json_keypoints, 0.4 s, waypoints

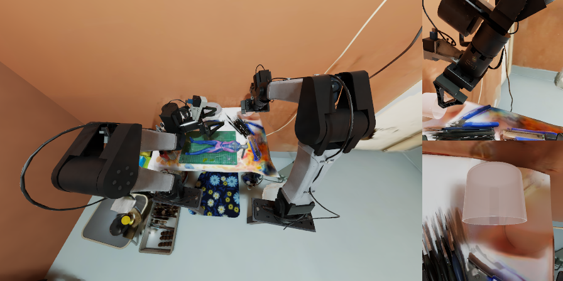R 479 -95 92, 55 11 -82, 20 -98 0, 92. L 292 65 200, 45 -89 0, -89 -45 2, 92. Camera -81 -1 548, 57 17 -80, 17 -98 -9
{"right": {"points": [412.5, -109.0, 191.1, 467.7, -40.4, 92.1, 490.2, -150.3, 92.1]}, "left": {"points": [238.4, 172.7, 200.8, 241.8, 40.3, 201.3, 342.2, 90.4, 199.4]}}

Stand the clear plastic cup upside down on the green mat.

{"right": {"points": [461.2, -100.1, 141.4, 516.5, -31.4, 42.5, 539.0, -141.3, 42.4]}, "left": {"points": [238.4, 172.7, 201.0, 241.8, 40.3, 201.7, 342.2, 90.4, 199.8]}}
